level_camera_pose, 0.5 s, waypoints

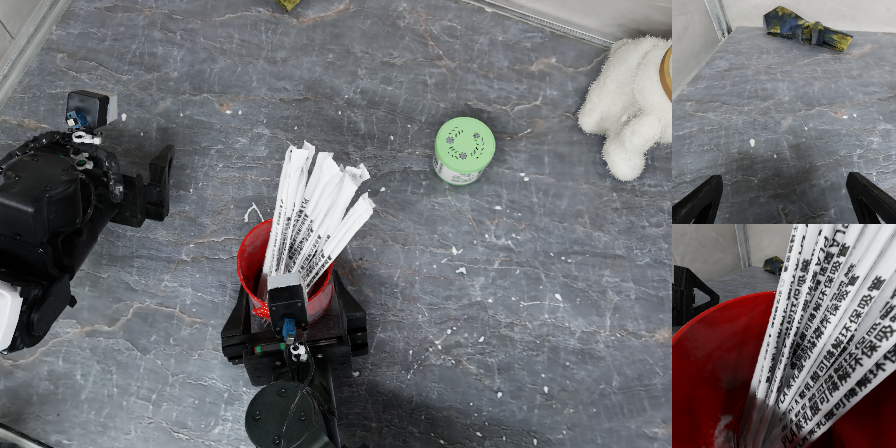R -49 698 175, -14 26 95, 99 0 15, 94. L -239 700 342, 18 48 86, 98 3 -22, 94. Camera 755, 0 94 34, 100 0 0
R488675294486526595599500515094 L440675335518548586598503478094

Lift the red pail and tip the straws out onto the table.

R488674293485527595599500516083
